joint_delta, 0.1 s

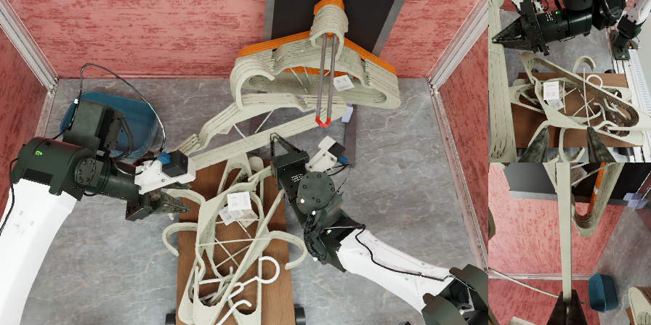R joints 37 88 44 41 18 87, 402 -64 238, 94 33 -7, -4 -10 -99, 5. L joints -15 85 92 -77 47 63, 253 107 294, 1 -77 -64, -100 -5 4, 39. Camera 10 7 913, 45 -1 -89, -1 -100 1

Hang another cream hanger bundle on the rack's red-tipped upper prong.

R530515532471638552495 L496555527470445613501
